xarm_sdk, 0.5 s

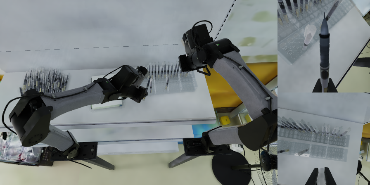R 311 -213 225, 47 7 -88, 17 -98 2, 11. L 229 -31 125, 24 -63 -74, -64 -68 37, 9. Camera -132 -4 831, 46 0 -89, -3 -100 -2
right.set_servo_cartesian([311.2, -213.0, 224.8, 179.0, -28.1, 10.5])
right.set_gripper_position(102)
left.set_servo_cartesian([229.4, -30.8, 124.6, 153.6, -34.2, -27.6])
left.set_gripper_position(82)

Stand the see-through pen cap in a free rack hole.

right.set_servo_cartesian([335.3, -230.2, 121.1, 180.2, -22.5, 11.4])
right.set_gripper_position(0)
left.set_servo_cartesian([268.3, 92.0, 111.3, 162.2, -6.4, -5.9])
left.set_gripper_position(0)
